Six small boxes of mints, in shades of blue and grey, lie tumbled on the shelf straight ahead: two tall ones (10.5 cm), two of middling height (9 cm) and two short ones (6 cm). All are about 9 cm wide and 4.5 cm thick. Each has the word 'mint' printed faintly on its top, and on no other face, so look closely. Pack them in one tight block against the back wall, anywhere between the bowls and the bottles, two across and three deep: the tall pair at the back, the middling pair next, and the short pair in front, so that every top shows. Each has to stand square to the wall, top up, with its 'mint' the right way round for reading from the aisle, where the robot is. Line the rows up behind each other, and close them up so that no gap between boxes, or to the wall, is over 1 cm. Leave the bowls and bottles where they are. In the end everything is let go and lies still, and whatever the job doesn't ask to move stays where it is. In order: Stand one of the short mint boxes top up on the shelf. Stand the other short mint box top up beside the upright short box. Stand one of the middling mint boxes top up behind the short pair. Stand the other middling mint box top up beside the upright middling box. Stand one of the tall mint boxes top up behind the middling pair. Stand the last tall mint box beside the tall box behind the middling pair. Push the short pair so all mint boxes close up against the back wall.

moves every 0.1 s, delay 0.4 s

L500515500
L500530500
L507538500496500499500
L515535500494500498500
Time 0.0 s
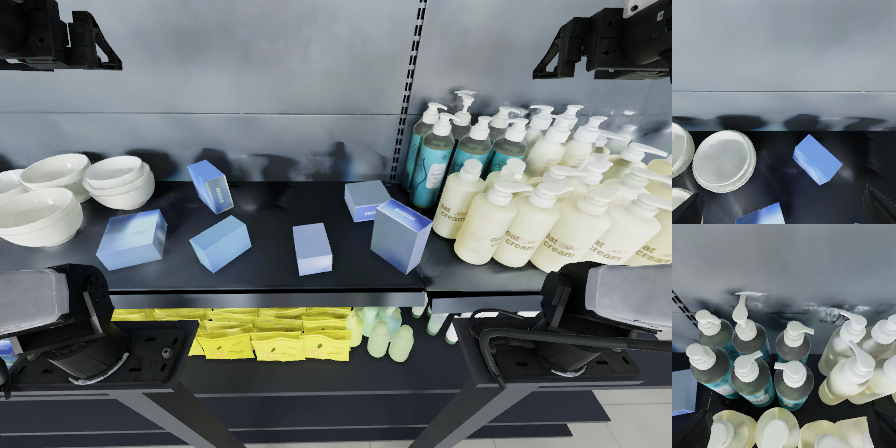C541 R585524363499556583600500501092 L409522361501555584600499500092

L517530502493499497500
L522525502490497497493
L527522502487496496493
L524518502487495497500
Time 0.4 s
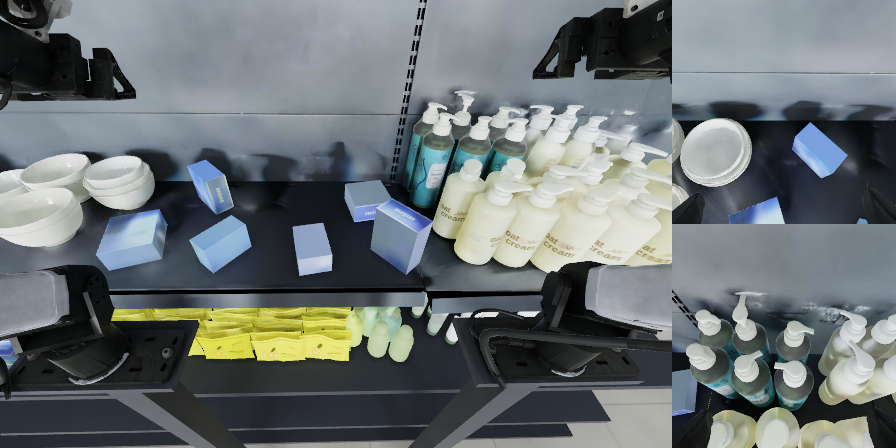C541 R585524363499556583600500501092 L410533361502559581600498499092

L523514502487493497500
L526510503488493497500
L527503505491493497500
L528503504491493498500
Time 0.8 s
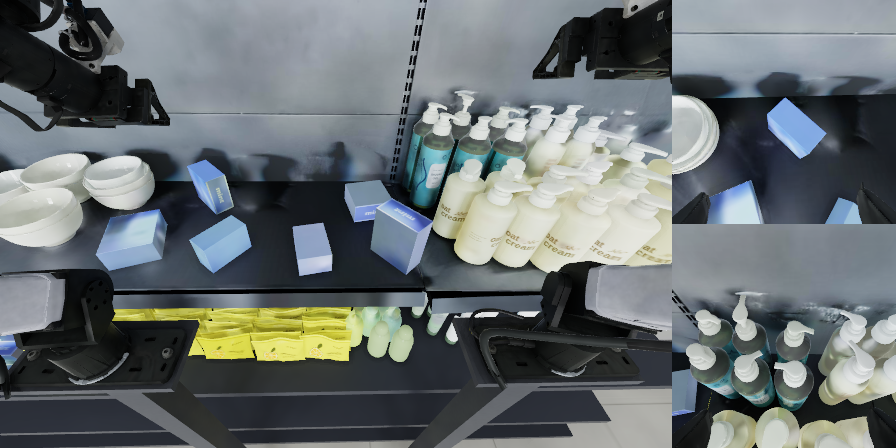C541 R585524363499556583600500501092 L422546360508572569600493496086

L531504503490492498500
L534505503490492498500
L522499506495492498500
L523499504496492498500
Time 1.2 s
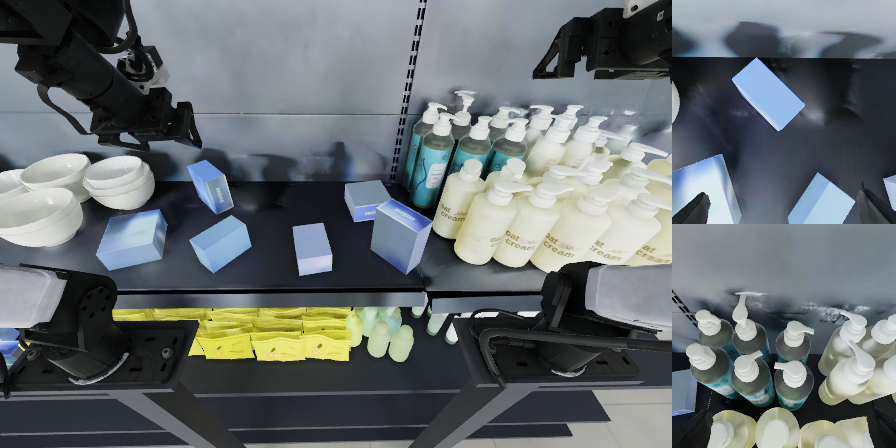C541 R585524363499556583600500501092 L432554359508584554600492498086

L528500502494493498500
L537505501491494498500
L527502503494494498500
L528502502495493498500
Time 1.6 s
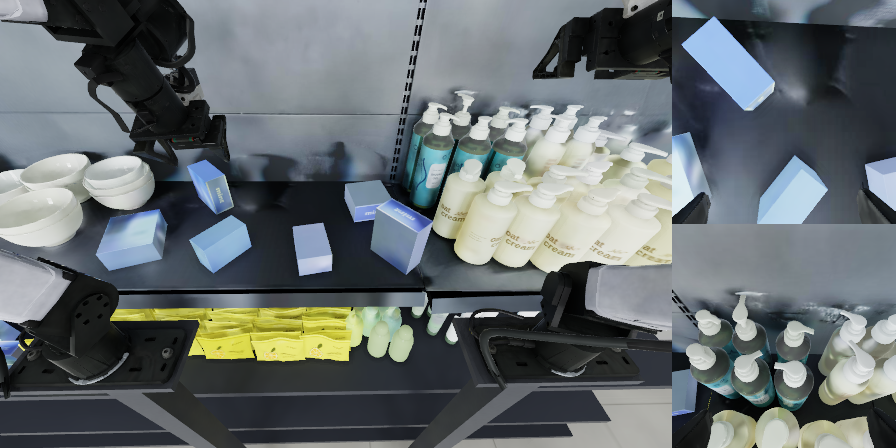C541 R585524363499556583600500501092 L441559357506591542600492503086

L532503499494493499500
L540507498492493499500
L530505500495494499500
L530504500496493498500
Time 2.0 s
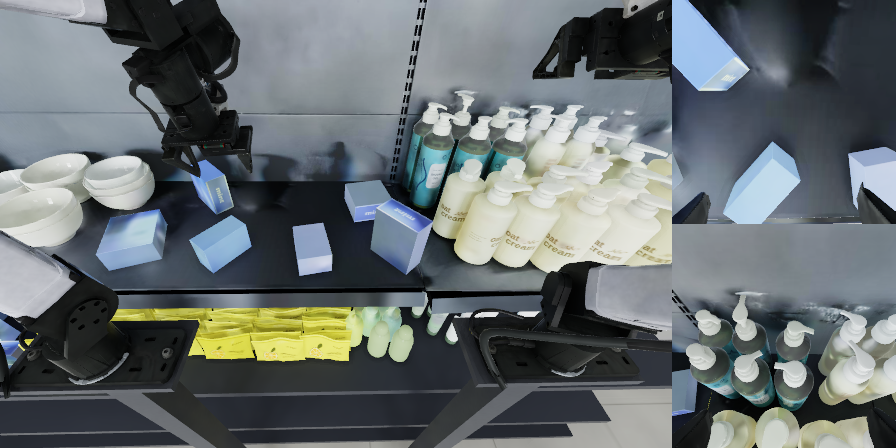C541 R585524363499556583600500501092 L451563355504595530600493506086

L534505497494493498500
L542509494492494499500
L533507496494494498500
L533507495494494497500
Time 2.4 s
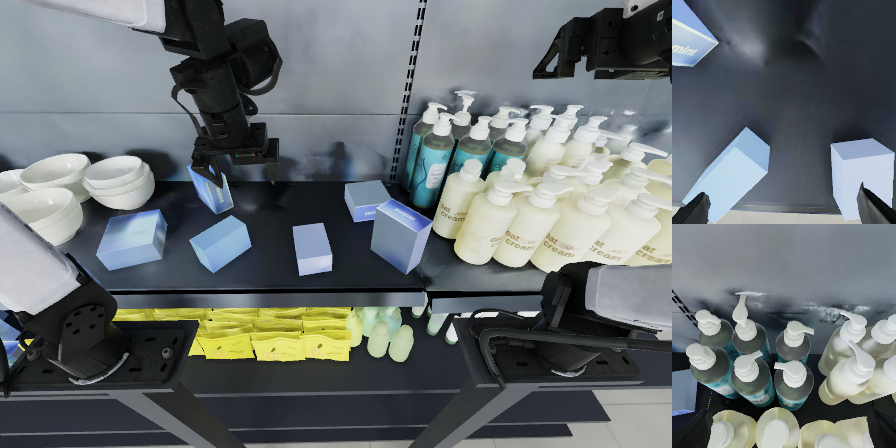C541 R585524363499556583600500501092 L460568353501598521599497510086

L534506495494494497500
L537508493493495498500
L533508493493495498500
L524503497496495497500
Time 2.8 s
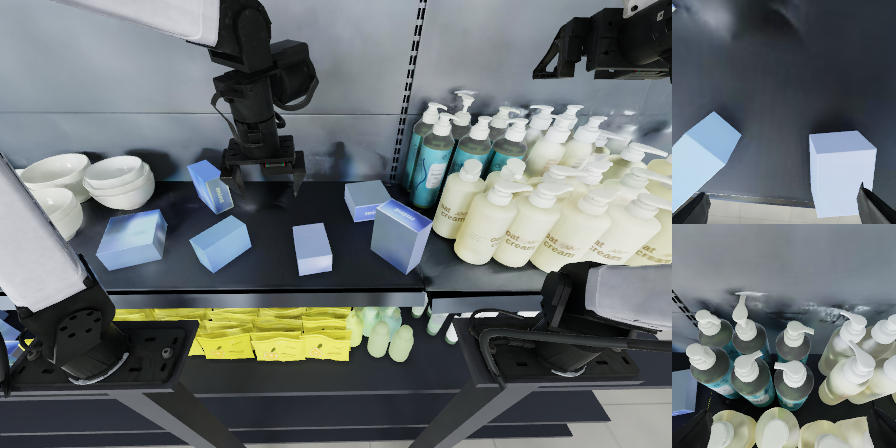C541 R585524363499556583600500501092 L469572350499599513599499514086

L519503498498496497500
L516505499499497498500
L516507499498498498500
L515506500499498498500
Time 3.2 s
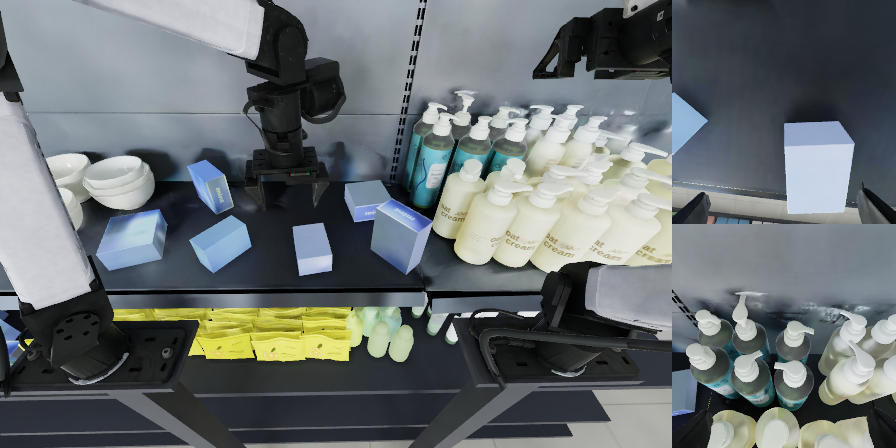C541 R585524363499556583600500501092 L478576348498600505599501517086

L515504501500498497500
L515503501
L514504501499499498500
L513506500
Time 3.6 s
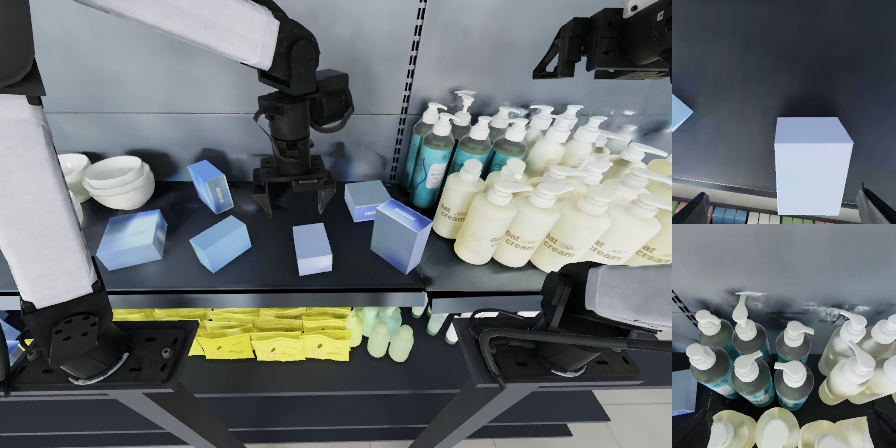C541 R585524363499556583600500501092 L480580346497600501598503520086

L512504501
L512500502
L511498502
L510498503
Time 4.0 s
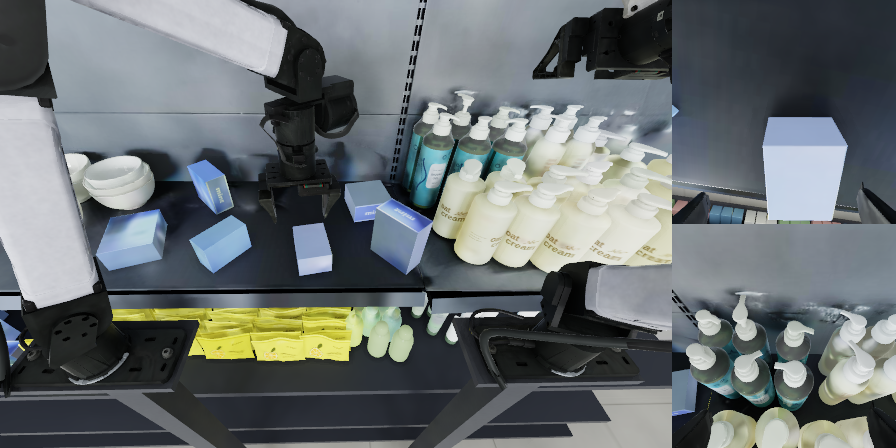C541 R585524363499556583600500501092 L482582345497600499598503520086

L510498503
L509498503
L507498503
L505498502
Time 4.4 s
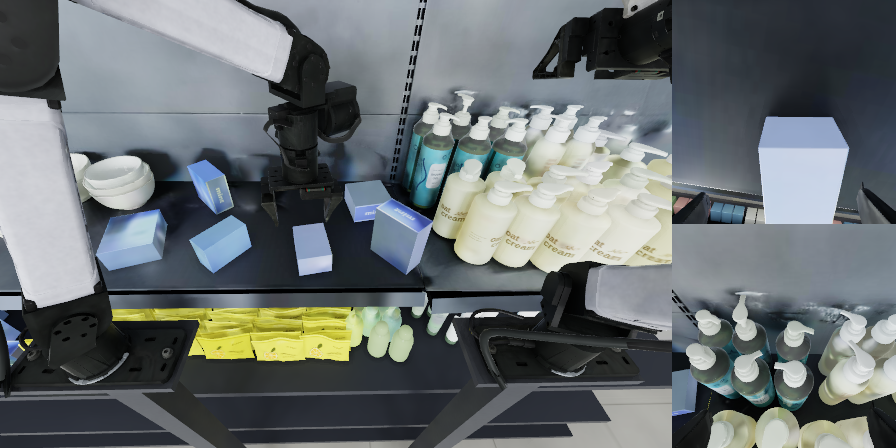C541 R585524363499556583600500501092 L483582345497600499598503520086

L503499501
hold
hold
hold
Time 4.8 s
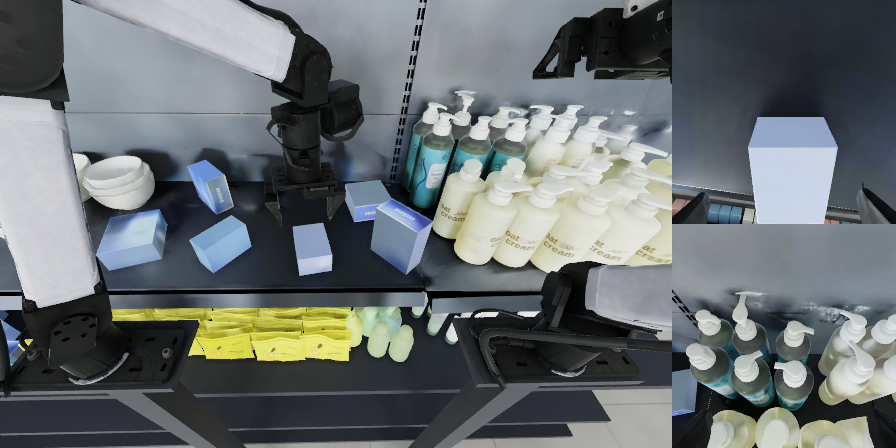C541 R585524363499556583600500501092 L485582345499600500598501521086

L499515499499500501500
L498529497498499502500
L494530493496499504500
L489531489495500505500
L491529492497500503500
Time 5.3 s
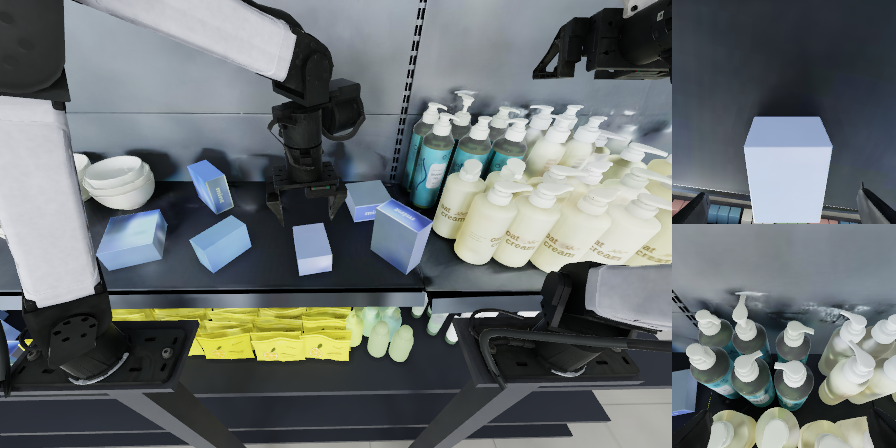C541 R585524363499556583600500501092 L486582346500600501598500521086

L491526492498500503500
L490522491497500503500
L490514492498500503500
L491509492498500503500
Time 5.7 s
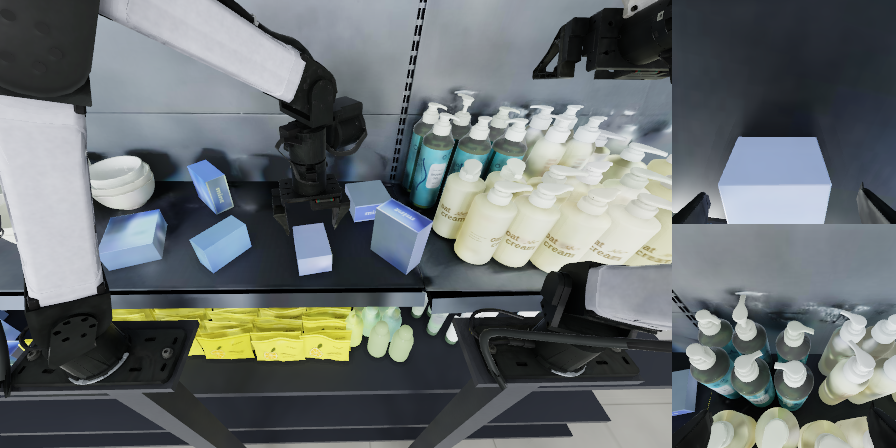C541 R585524363499556583600500501092 L487591347500600500598500521086

L491508493498500503465
L491507493498500503465
L491507493498500503484
L491507493498500503494
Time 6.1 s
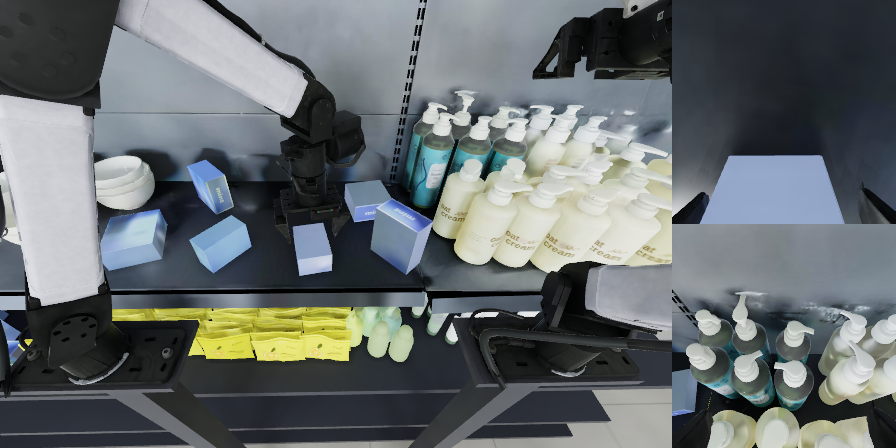C541 R585524363499556583600500501092 L487594346500600500598500521086

L492507493498500503494
L492507493498500503494
R500512500 L494492496499500501504
R500525500 L496477498500499500500
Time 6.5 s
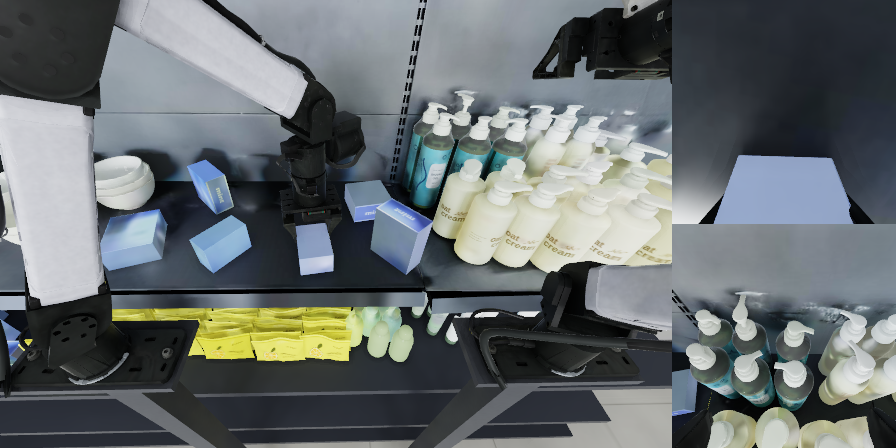C541 R585524363499556583600500501092 L487595346500600500598500521057

R500525500 L499471501502499499500
R488522499501496502500 L504463504507497494500
R477520500502493504500 L511456510514495488500
R471520500501491505500 L509453509516494487500
R463513499500488508480 L504459506516493488500
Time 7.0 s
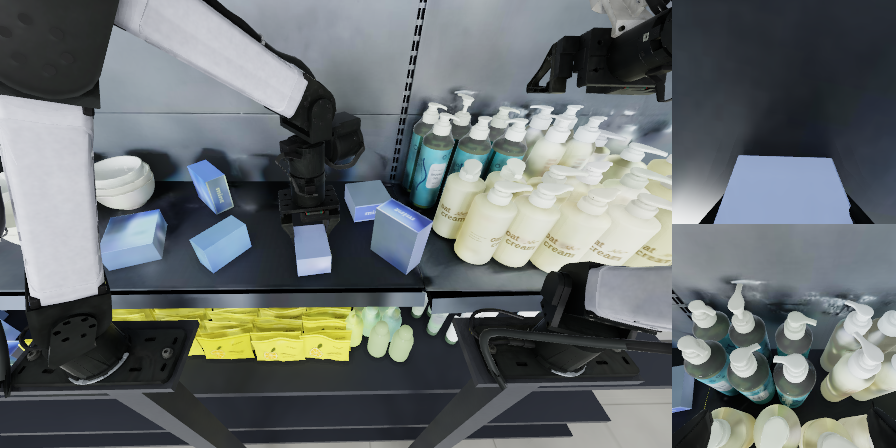C541 R585532363498558582600501501092 L484594344496600496597505522057

R458506498500486510480 L499467503515492490500
R457500497501486510491 L497472503513492491500
R455499495501485511500 L496471503514491491500
R453498494500485511500 L496470504515491490500
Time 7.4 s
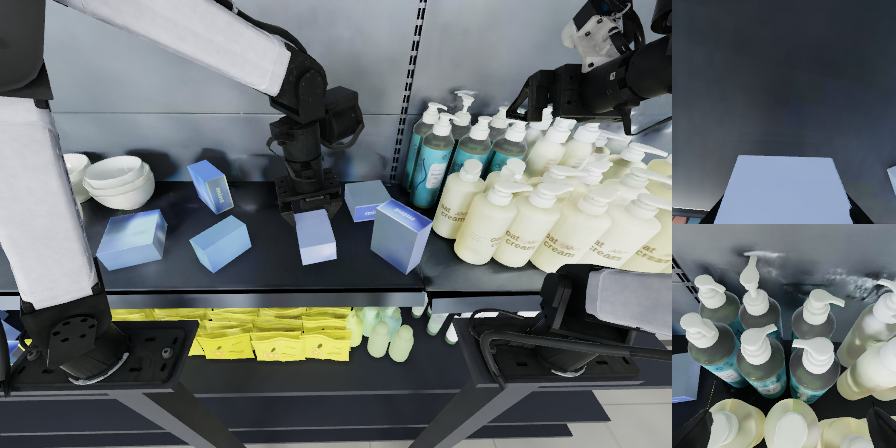C541 R578540363490559580599504509082 L488583346508599509596490526057

R457498493500486511500 L496471504514491491500
R457498491499485511500 L496471504515491490500
R456498489498485512500 L495471504515491490500
R459497489499485511500 L494473503514491491500
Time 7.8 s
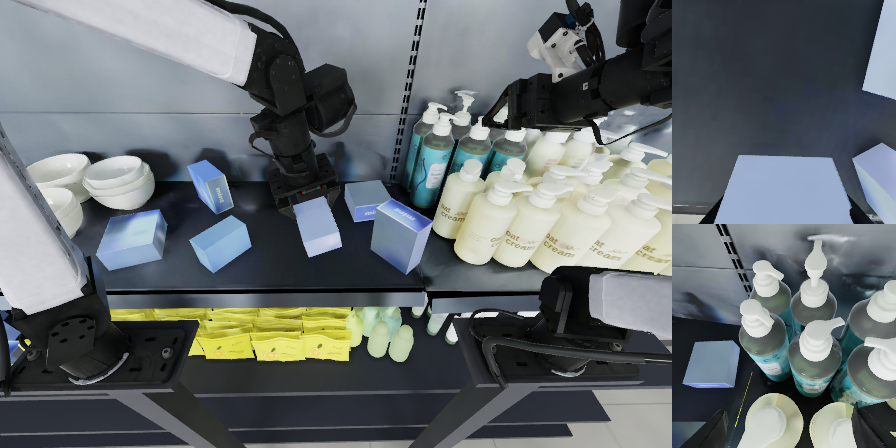C541 R564542361472559576596513525073 L488577346517596522592477530057

R458497487498485511500 L494471504515491490500
R457498484497484511500 L493471505515490489500
R461497484497485511500 L492473504514491490500
R461498482496485511500 L492471505514490489500
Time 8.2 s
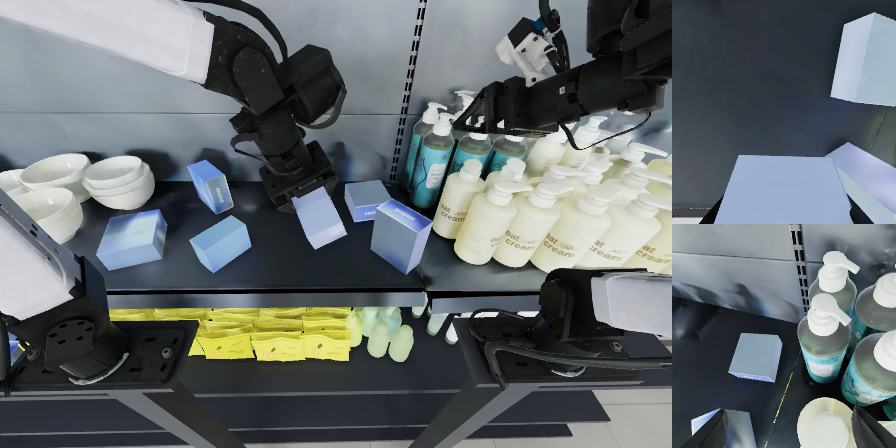C541 R551543359455557569589522540073 L488571346525590535587463533057

R459499479495484511500 L492471504515490489500
R463499480495485510500 L491473504514491490500
R464500479494484510500 L490471504514490489500
R462500476494483510500 L489471504515490488500
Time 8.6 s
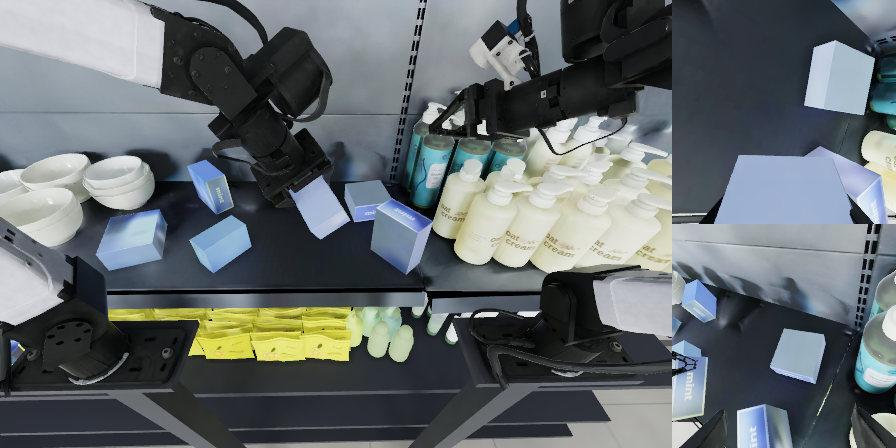C541 R539543354440554559579531552073 L488566346532582548580449533057

R465501477494484509500 L490472504514490489500
R466502475494485509500 L488472504513490490500
R468502475494485509500 L488474504512490490500
R470502475494486508500 L488475504512491490500
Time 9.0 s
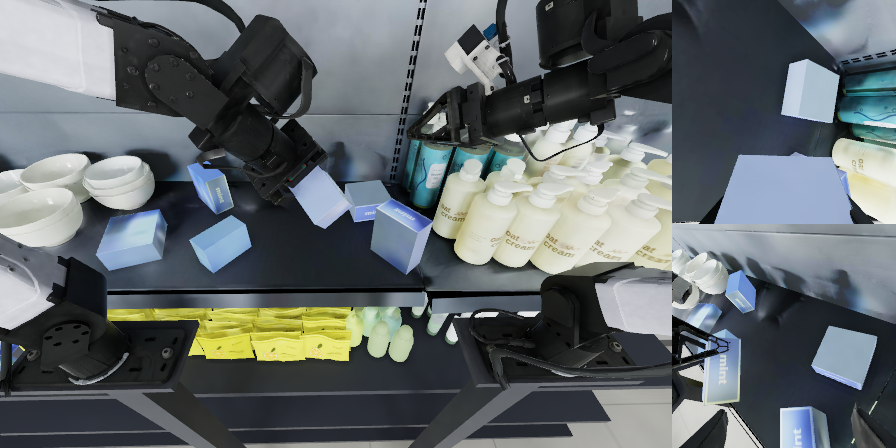C541 R529543349428550548568539562073 L488561346537572558572438532057

R478502481495489506500 L490478504510492492500
R481502486496492505500 L491484504507494496500
R483501490497494504500 L492488503505495498500
R483503491497495503500 L493489503504496498500
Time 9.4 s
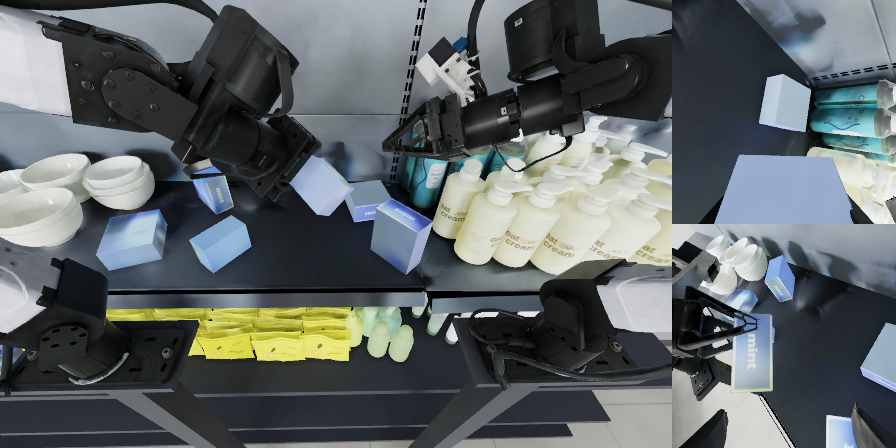C541 R517545341417546531553547571073 L486554346541560569561426528057

R486502492497496503500 L494489503504497498500
R488502494497497502500 L494489503503498498500
R490502495498497502500 L495491502503498498500
R490502496498497502500 L497494502
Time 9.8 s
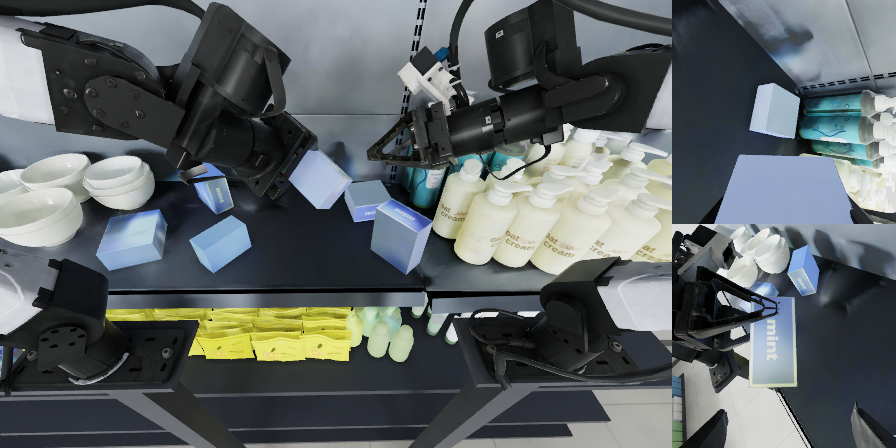C541 R511546338413544524546551573073 L486553346539557572559424528057

R490502496499497502500 L498498502
R491501495499497502500
R493500496
R496499497
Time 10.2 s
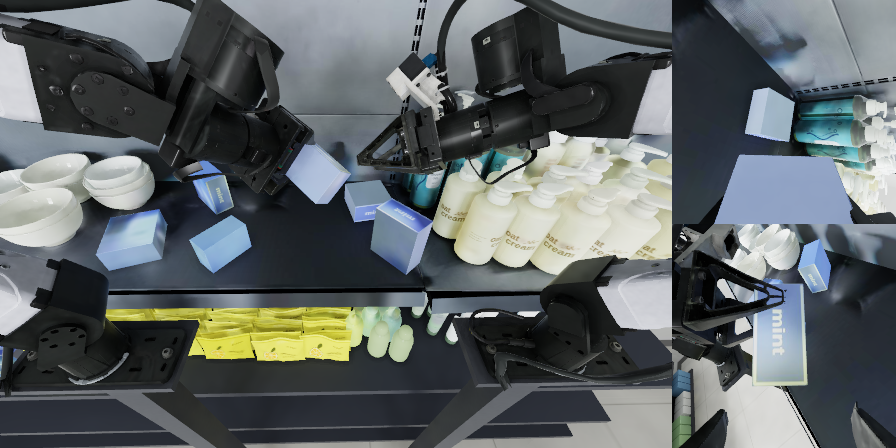C541 R509547337412543521544553573073 L484550346539554574557422527057

R497499498
R497499498
R497498498
R498499498
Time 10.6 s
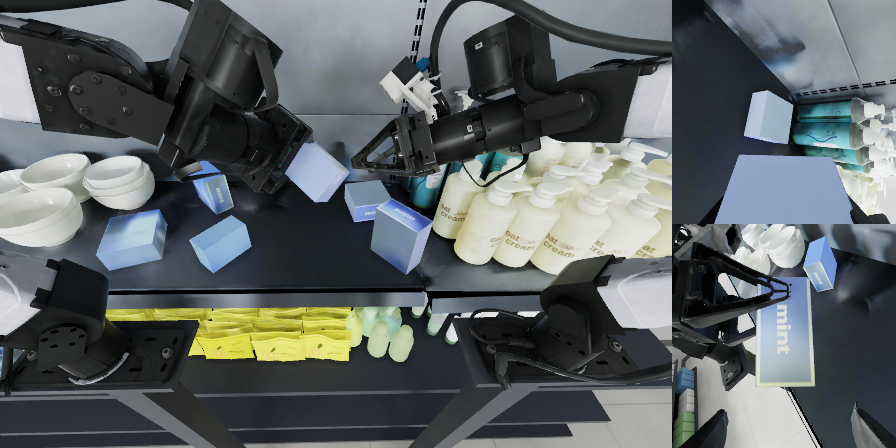C541 R507548336412543519542553574073 L484550347539554575556422527057

R498499499
hold
hold
hold
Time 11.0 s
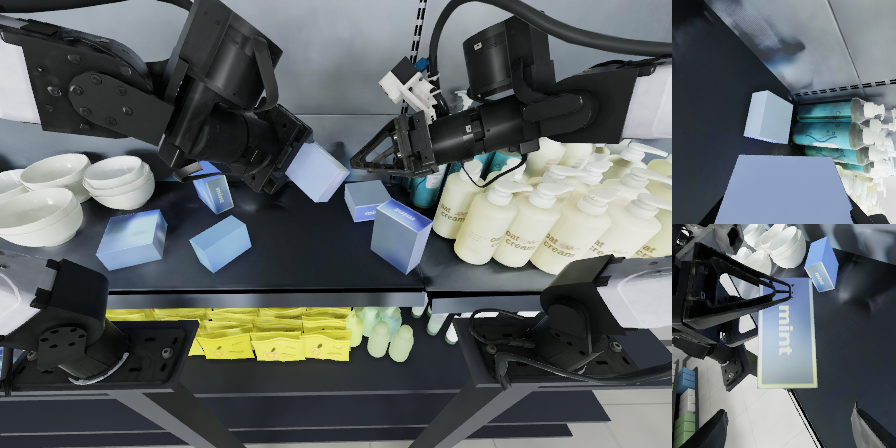C541 R506548336411542519541554574073 L484550347539554575556422527057

hold
R490510498
R481522496
R484526497499501498500
R484523504498503497500
R480513511500504498500
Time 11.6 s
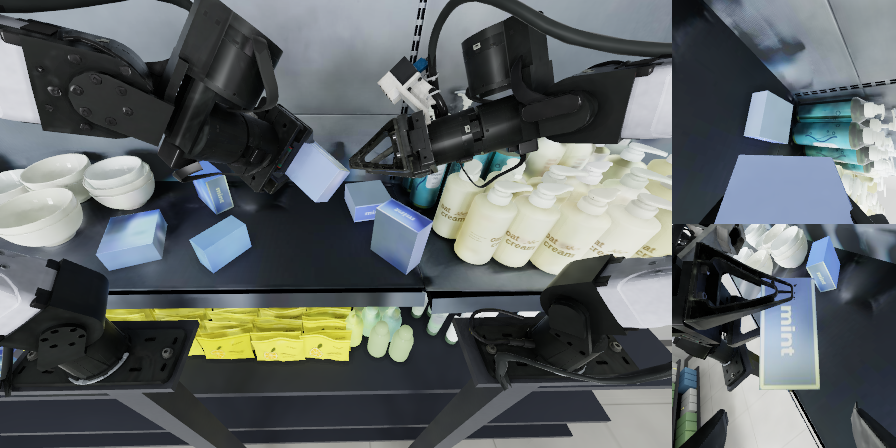C541 R505547335410540518539553575073 L484550347539554575556422527057

R481507511501504499500
R484501511502505500500
R490493511503505501500
R495493510502504501500
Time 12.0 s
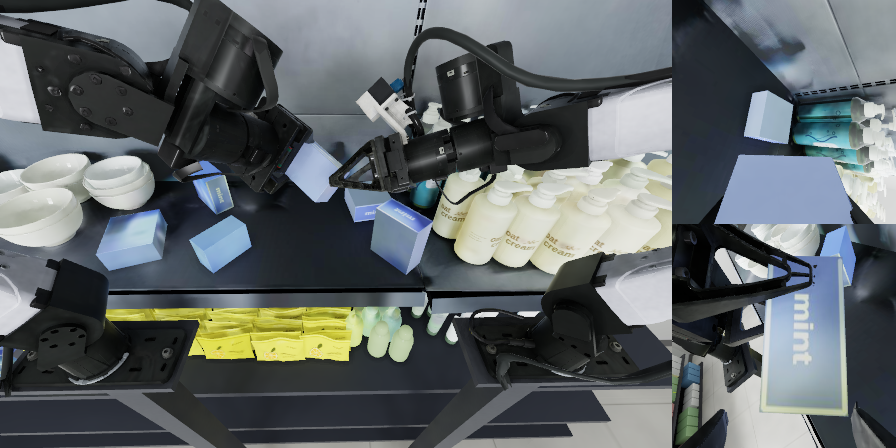C541 R497554334409540514536554576073 L484550347539554575557422527057

R498492510502504501462
R498490509503503501462
R498491508503503501483
R497489506503502502500
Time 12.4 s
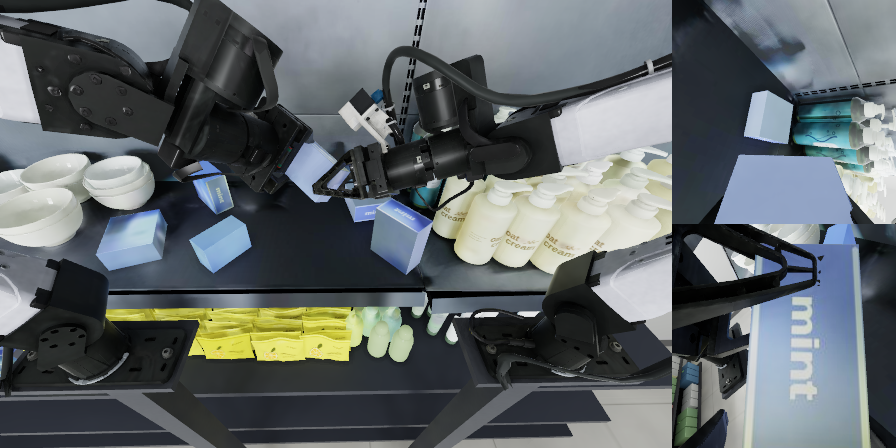C541 R493557334410541515537554575073 L484550347539554575557422527057

R498489506503502501500
R498490505502501501500
R497490505502501502506 L501501499499500500529
R498491504502501502500 L501501499499500500529
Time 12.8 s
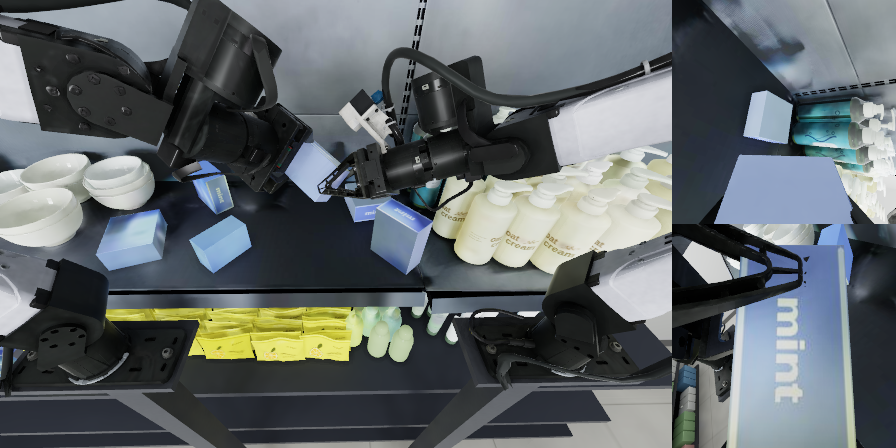C541 R494557335411541517539554575039 L484550347539554575556422526057

R499494502 L502501499499501500515
L501502499
hold
hold
L498489491501501499500
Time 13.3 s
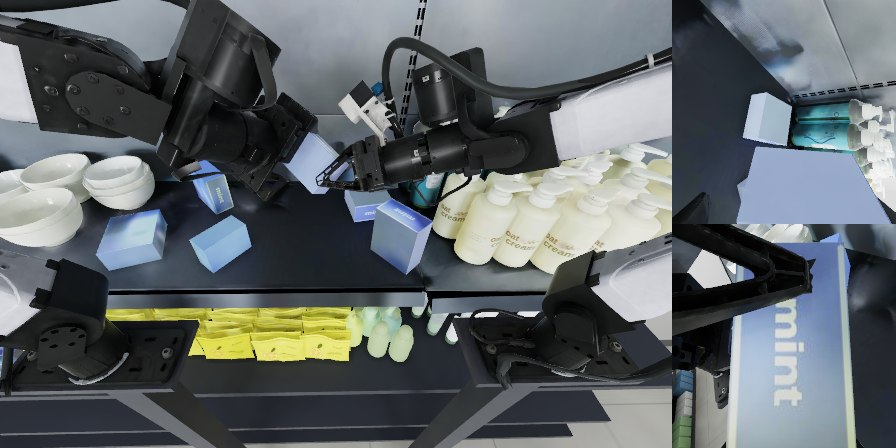C541 R493555337410540519539553575039 L484550347539553575556422526085

L496478482501502497500
L491470473501501496500
R501500502 L487465470502499495500
R501500502 L489469482503497495500
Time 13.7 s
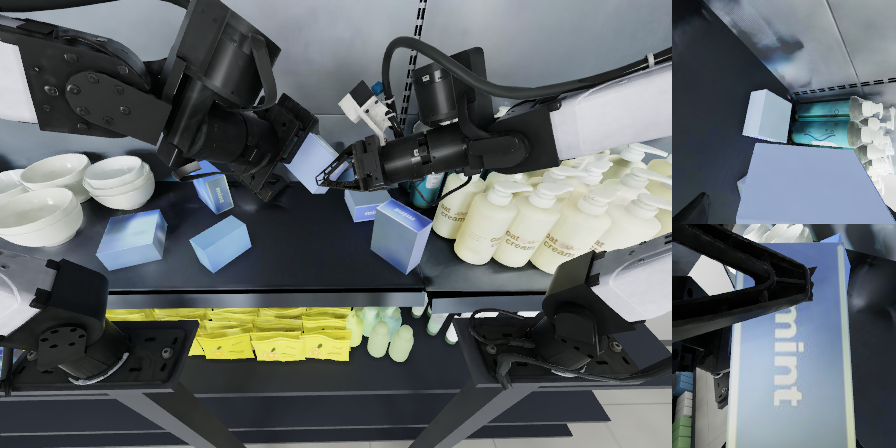C541 R493555337410540519539553575039 L484550346540554574556422526085

R499504502503499497500 L478477497503497499500
R497507502505497495500 L466486506502498506500
R495511502507495493500 L458489508501500511500
R492517500508492491500 L459488511501504513490
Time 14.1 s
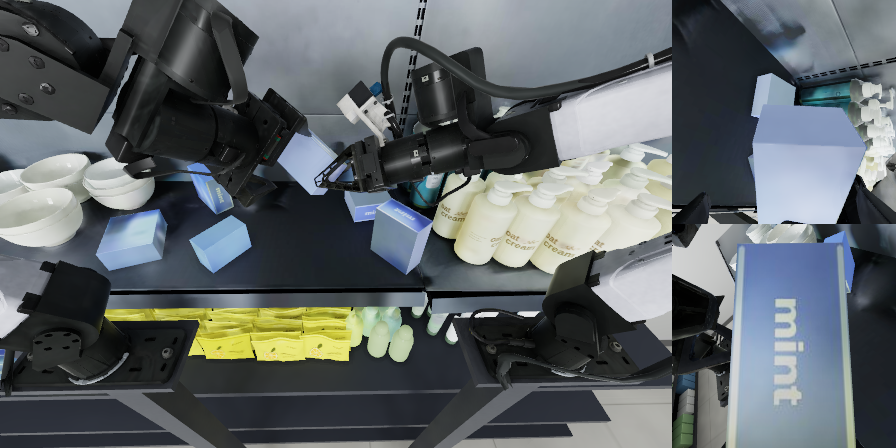C541 R493555336410540518538553576039 L481544335543555571558422525085

R490520497509490490500 L462489513502508513490
R488520494510488489500 L463491513502511514495
R491515493507490492500 L478492506502511511500
R491515494508490492500 L479493504502513511500
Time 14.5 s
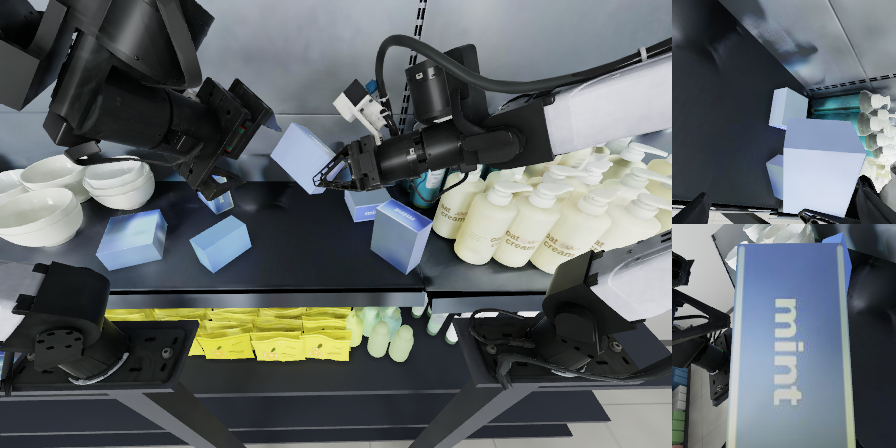C541 R492556338412544518539547579039 L468543338535561572565430528080

R490518493509489491500 L472494505501512512500
R489521492509487490500 L466495507501512514500
R489524492510486488500 L468493505503514515500
R488524492511485488500 L468493504503516515500
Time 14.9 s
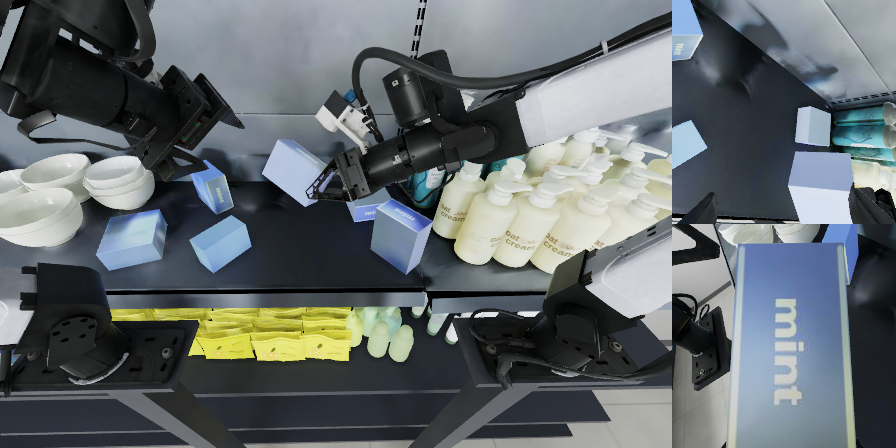C541 R489560337415550513536538585039 L456543341531565570574438525075

R489521493510486490500 L472494502503515514500
R490523493510486490500 L472494502504516514500
R490526493511485489500 L470494502504516514500
R491524492509486490500 L474492502504515513500
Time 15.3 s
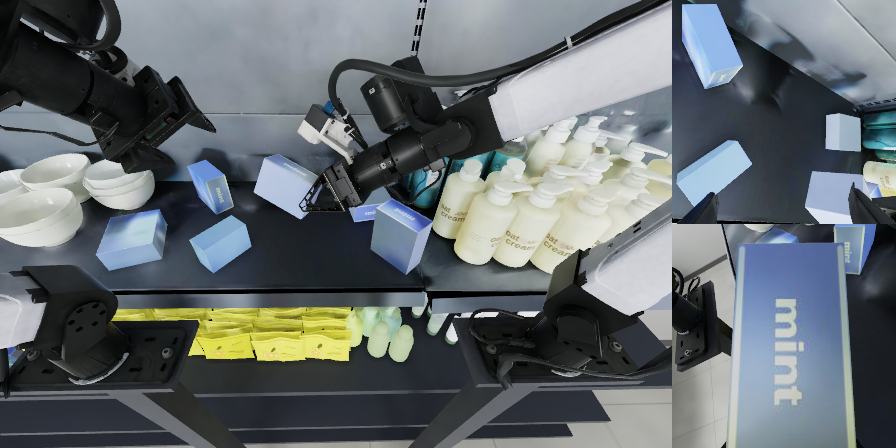C541 R485566336420559508529527592039 L442545344523570567583450523075

R492526492510485489500 L474491501505516513500
R491527493510484488500 L470492502504516514500
R492524493509486490500 L475493502504514513500
R494531493508487491500 L475491502505516514500
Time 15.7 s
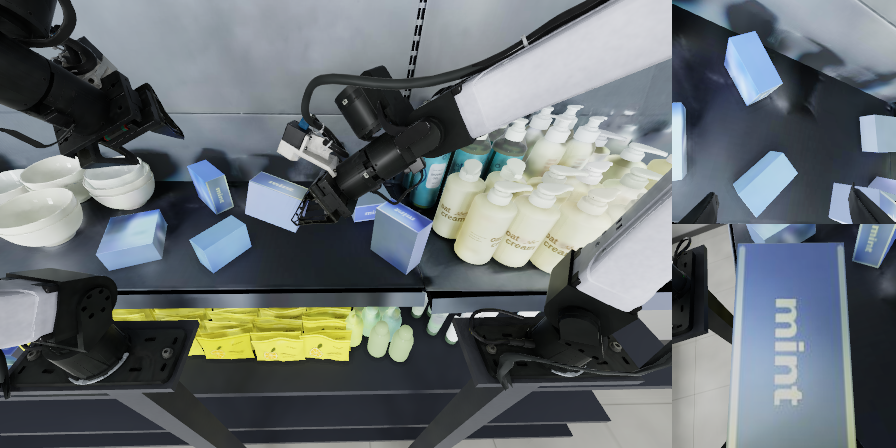C541 R482573335426567504519516597039 L429546345518574565591462518075

R496534493506489492500 L473490500505515513500
R497536492505490493500 L472489501505513513500
R498524493503493495500 L478487501505513512500
R500513493502495498500 L482486501505512510500
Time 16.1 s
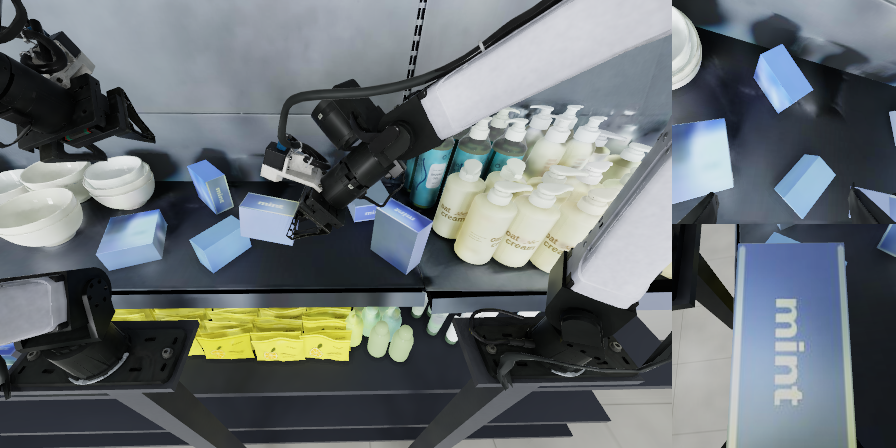C541 R479579335432574501508506599039 L419546345514576564596473511075

R500509493500496498500 L485485501505510509500
R501509492500497498500 L488486501504509507500
R501509492499497498500 L491488501504508506500
R501509492499497498500 L492488501504506505500
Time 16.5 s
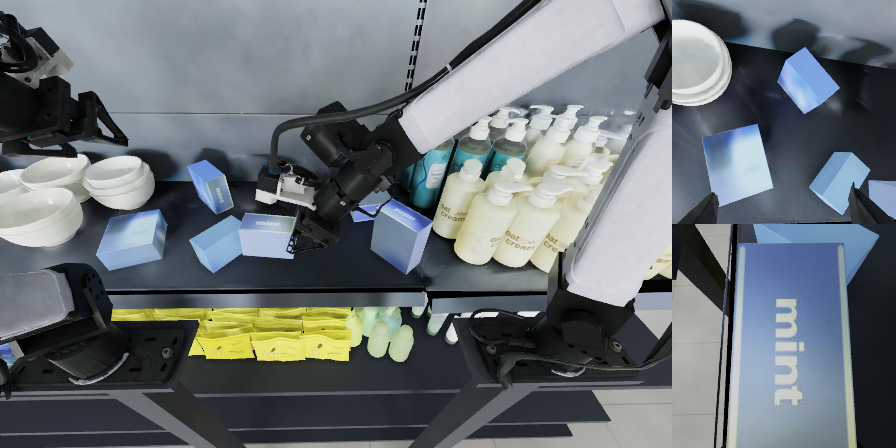C541 R478586335436577501503501600039 L409545345511576564598483504075

R502508493498498499500 L493489501504505505500
R502506495 L492489501504504504500
R502504496 L492489501503504504500
R502505495 L494490501503504503500
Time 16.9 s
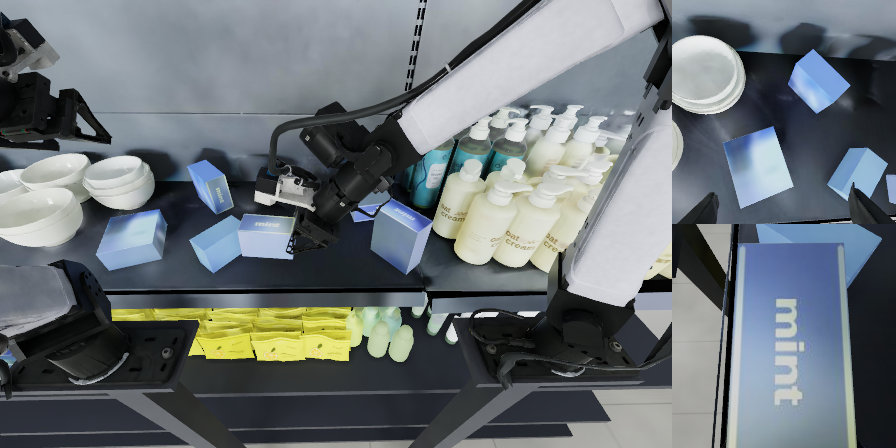C541 R478586334436577501501500600039 L405544344510576564599488498075

R502504496 L497491502503503503500
R503504496 L499491501503502502500
R503503497 L500492501502502501500
R502502498 L499492502
